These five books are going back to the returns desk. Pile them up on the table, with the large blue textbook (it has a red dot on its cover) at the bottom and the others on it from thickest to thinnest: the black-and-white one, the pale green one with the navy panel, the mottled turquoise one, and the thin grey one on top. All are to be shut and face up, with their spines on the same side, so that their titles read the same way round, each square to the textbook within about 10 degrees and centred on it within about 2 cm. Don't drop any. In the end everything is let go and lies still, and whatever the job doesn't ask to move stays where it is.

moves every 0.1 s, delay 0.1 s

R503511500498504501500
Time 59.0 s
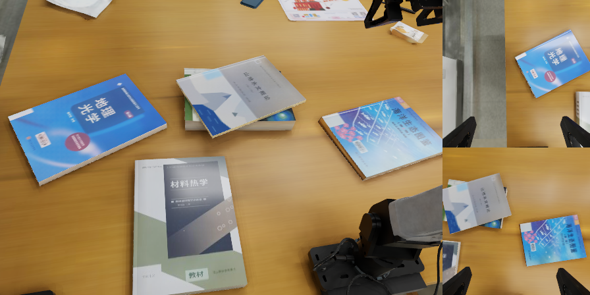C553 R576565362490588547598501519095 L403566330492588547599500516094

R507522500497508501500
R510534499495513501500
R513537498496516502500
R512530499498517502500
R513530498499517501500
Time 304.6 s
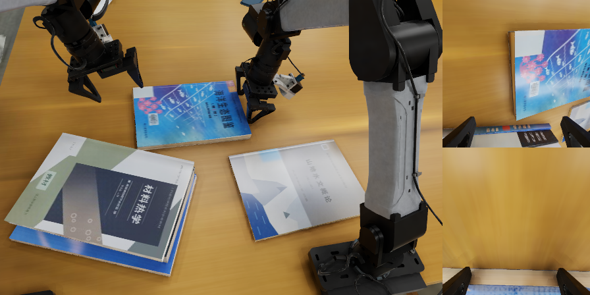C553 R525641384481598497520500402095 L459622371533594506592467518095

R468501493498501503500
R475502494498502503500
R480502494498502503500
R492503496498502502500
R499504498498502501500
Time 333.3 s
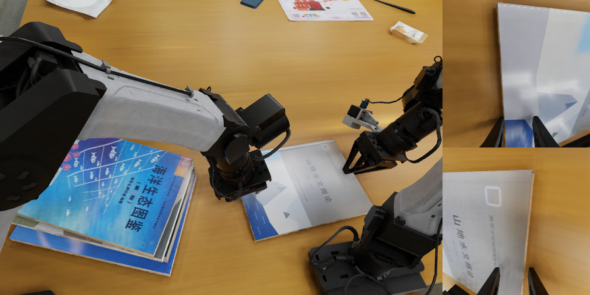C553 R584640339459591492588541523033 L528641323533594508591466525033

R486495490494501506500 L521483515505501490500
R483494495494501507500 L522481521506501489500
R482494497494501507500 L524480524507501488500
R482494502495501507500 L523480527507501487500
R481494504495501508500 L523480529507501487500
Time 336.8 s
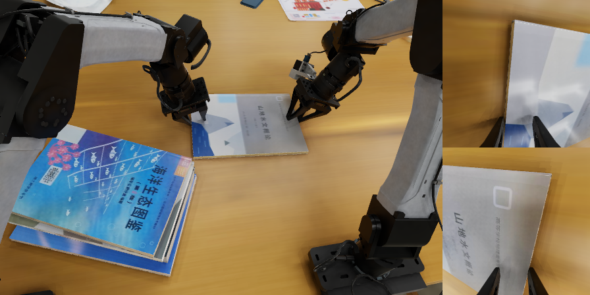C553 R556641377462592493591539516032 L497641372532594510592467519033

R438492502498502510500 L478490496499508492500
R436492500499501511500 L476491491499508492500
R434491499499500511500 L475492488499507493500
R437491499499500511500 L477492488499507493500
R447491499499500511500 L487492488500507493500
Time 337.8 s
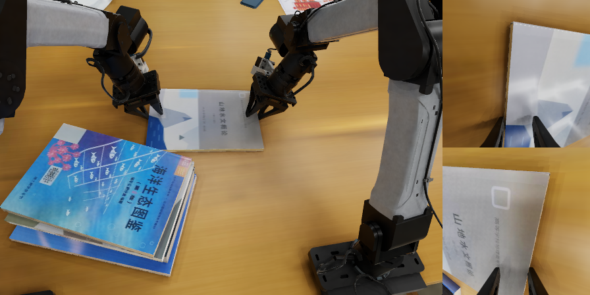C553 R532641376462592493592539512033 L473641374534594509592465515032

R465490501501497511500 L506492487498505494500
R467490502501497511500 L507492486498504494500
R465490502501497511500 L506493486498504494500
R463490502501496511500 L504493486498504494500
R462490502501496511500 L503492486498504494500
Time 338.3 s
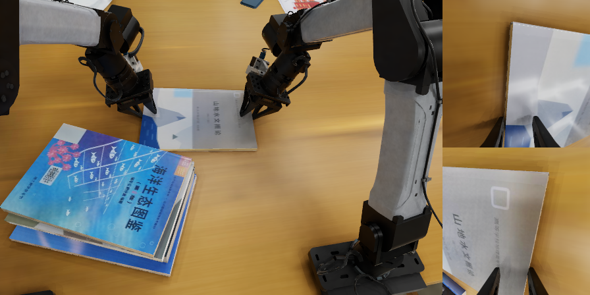C553 R529641376462592493592539510033 L471641374534594509592465514032

R465490502502496511500 L505493486498504494500
R468490502502496511500 L508493486498503494500
R470491502502496511500 L511493486498503494500
R472490502501496511500 L512493486498503494500
R472490502502496511500 L512493486497503494500
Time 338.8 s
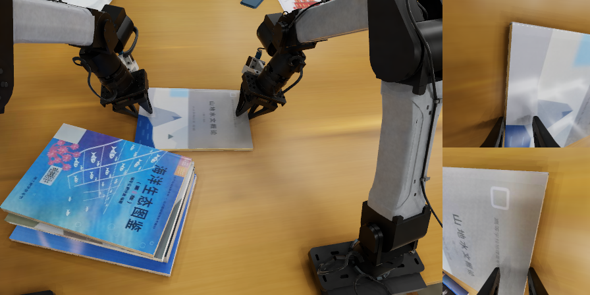C553 R527641376462592493592539510033 L469641374534593509592465514032

R472490502502496511500 L512493486497503494500
R472490502502496511500 L512493486497503494500
R472490502502495511500 L512493487497503494500
R472490502502495511500 L512493487497503494500
R472491502502495511500 L512493488497503494500
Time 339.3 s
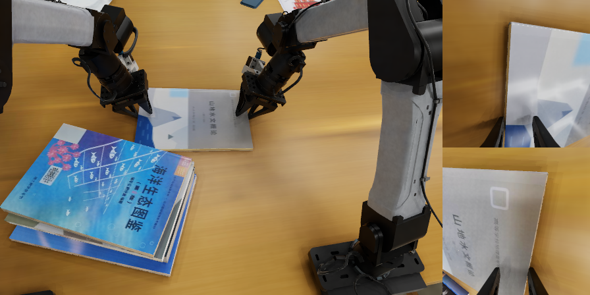C553 R527641376462592493592539510033 L469641373535593509592464513032

R472491502502496511500 L512493490497503494500
R473491502502496511500 L511493493498502495500
R473491502502496511500 L511493497499502495500
R473490502502495510500 L511493499500502495500
R473490502502495510500 L510493500501501496500
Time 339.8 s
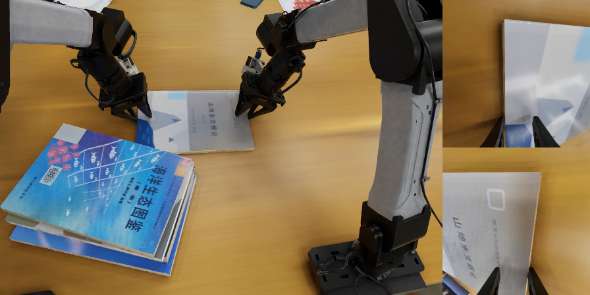C553 R527641376461592493592539510033 L469641371536593505592464514033

R473491502502495510500 L510493501501501496500
R488490505503499505500 L499495504501501500500
R503489507503503501500 L488497508501500505500
R504490507503503500500 L488497508502500505500
R509492507503503499500 L484498508501499506500
R514494506503503498500 L479502507501498507500
R516495506503502499500 L477501507501498506500
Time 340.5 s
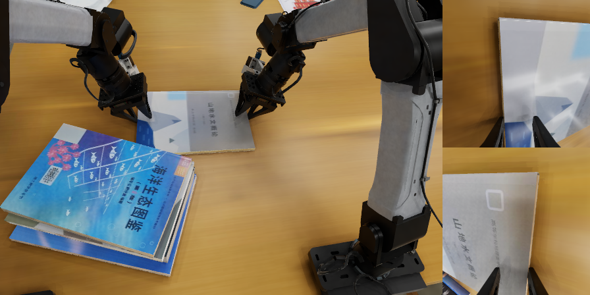C553 R527641376461592493592539509033 L469640370536593504592464512033

R517495504503502499500 L476501506501498506500
R516487504503501499500 L477493505501498505500
R515478503503500498500 L480485504501498505500
R513471504503500497500 L480476504501498506500
R510464505504500498500 L480468507502498507500
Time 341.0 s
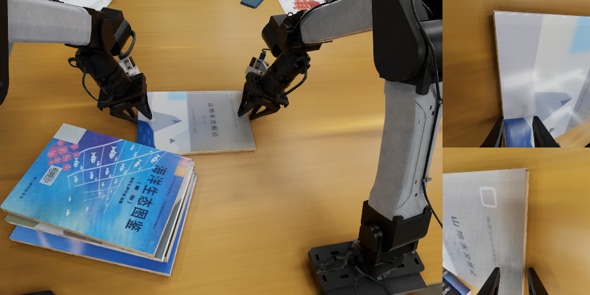C553 R529640375460591492591541507032 L470638368538592500592462511033

R509469507505500498500 L479475509503497505500
R509477507506500499500 L477486507504497505500
R510486505505500499500 L476499502502497504500
R510491504505500499500 L474507501501496504500
R510493502505500499500 L474509503502496504500
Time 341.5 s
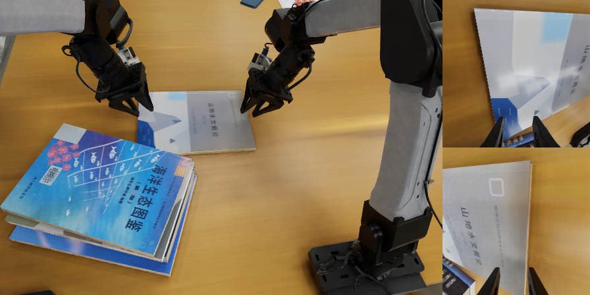C553 R530637374460591491591541507032 L471632366543590499590457510033

R509492504506499500500 L475507506504496504500
R508489507507499500500 L476503510505497506500
R506486510507500500500 L476500513506497507500
R505485511507500500500 L476500514505496508500
R505485510507500500500 L475500513505496508500
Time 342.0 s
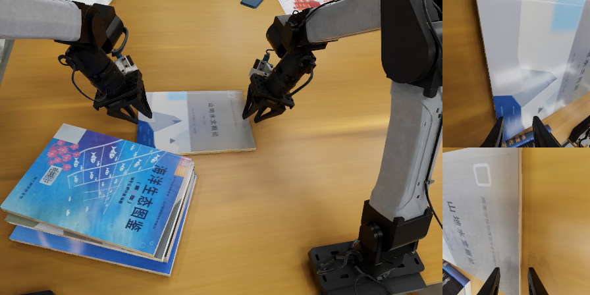C553 R531639372460591490591541507032 L471634365547588499588454510033

R505485510506500500500 L475500512504496509500
R506485510506500500500 L474500512504496509500
R505487508506500500500 L476501510504496509500
R504492506504500499500 L482501508503497508500
R502497503 L489502505502499507500
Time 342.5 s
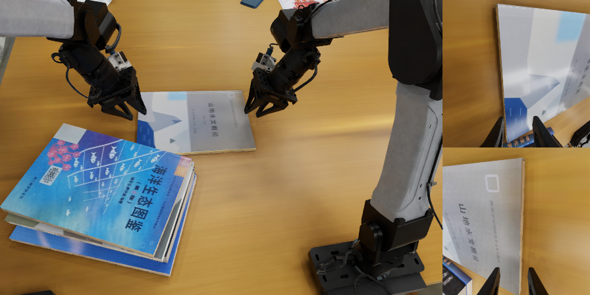C553 R532635374459591495591541509032 L466633367544590503589456512033

R501501502 L494503502501499505500
L497502502501500503500
L499501502
hold
hold
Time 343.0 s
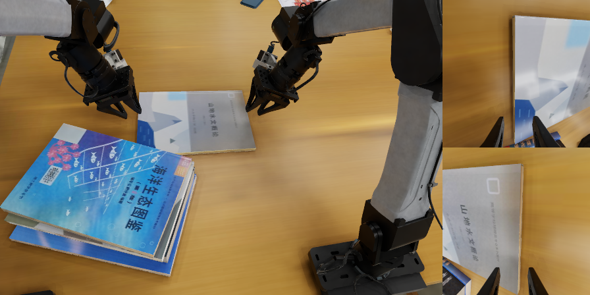C553 R532635375460592496591540510032 L464634367539592504591460512033

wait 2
R500502499
R501503498
R501503498
R500503498
R500503498
R500503498
R501502498
R501502498
R500502499
R501507499 L501506498
R501510499 L501511498499499500500
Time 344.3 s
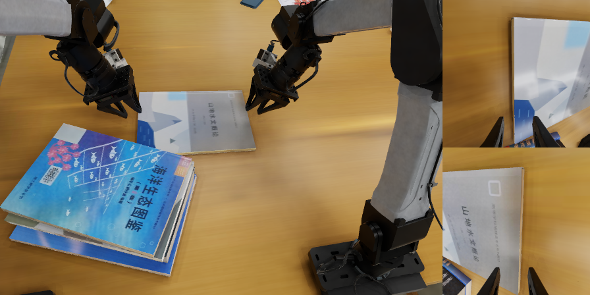C553 R532635375460592496591540510032 L464634368540592504591460511033

R502511500500499500500 L501515497
R502511500 L500518495
R500511500 L500520493497498500500
R498511499 L502520493497498500500
R496510499 L503520494496498500500
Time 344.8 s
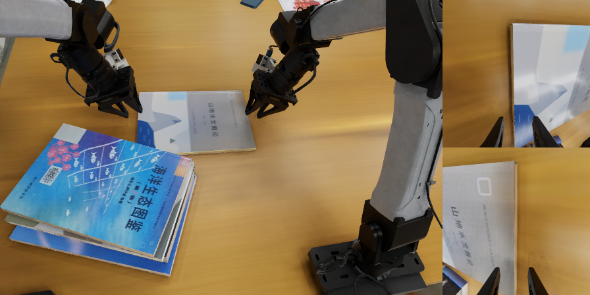C553 R532638375461592494591540509032 L465635369540591507591459511033

R495510499 L505520494496498501500
R496508500 L504519493496498501500
R497505499 L503519492495499501500
R497504498 L500520491495499501500
R498503498 L499519491495499501500
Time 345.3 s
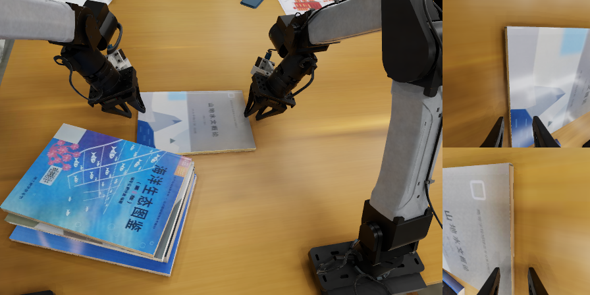C553 R532640375461592495591540510032 L466635370541591508590458510033

R498503498 L499519491494498501500
R498503497 L499519490494498501500
R498502497 L499517491495499501500
R499501499 L500511493496499501500
L500504498
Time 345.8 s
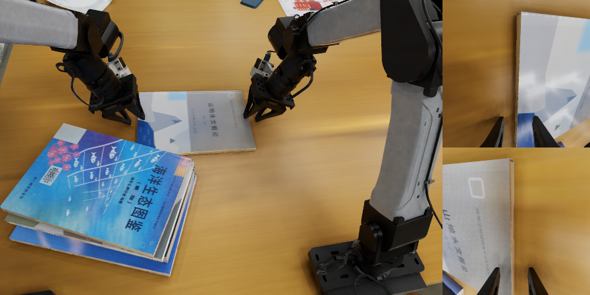C553 R532641375461592495591540510032 L466640367540591504590460513033

hold
hold
R493500499 L507499501
R486500498 L512498501
R484500498 L515498501
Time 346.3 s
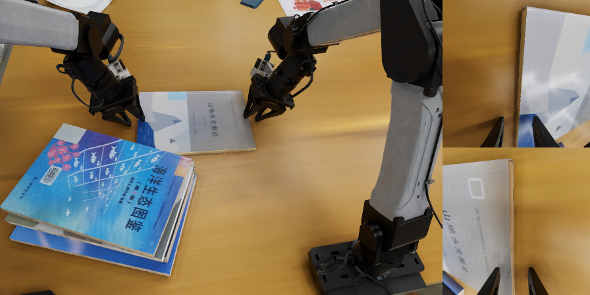C553 R531641375460592495591540510032 L467640367540591504590460514033

R486500499 L514498503
R491499501500500502500 L512497504501501499500
R491499501499500504500 L511496505502501497500
R491499501500499504500 L510496505502502497500
R491499501500499504500 L510496505502502497500
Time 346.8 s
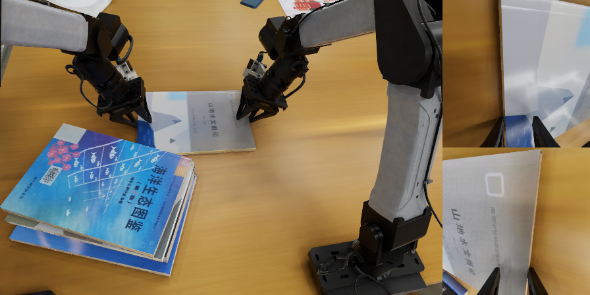C553 R527641374460592494591540510032 L470640366540592503591460514033

R491499501500499504500 L510496505502502497500
R491499501500499504500 L510496505502502497500
R483494501500498507500 L519491507504503493500
R475490501500497511500 L527486509506505490500
R471488500501496513500 L533483509507506487500
R466485499501495515500 L538480510508507485500
R469486500501495514500 L535481511507506486500
R471486501501496513500 L531481511507505487500
R471480502501496514500 L532473511508505487500
R470473502502496514500 L533466512508505487500
R470465502502496514500 L533456511508506487500
R470457502502496514500 L532448511508505487500
R470452502502495514500 L533446510509506486500
